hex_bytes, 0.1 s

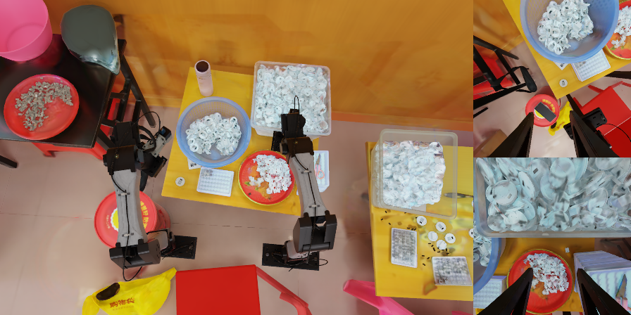R 187 1074 394, 7 91 42, 99 -2 -14, 65. L -255 998 301, 15 95 28, 81 4 -58, 53. Camera 1238, 1 96 30, 100 -1 0

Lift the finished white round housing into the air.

8128097AF8007F37FD4977C08308AC76B77E9C76E6
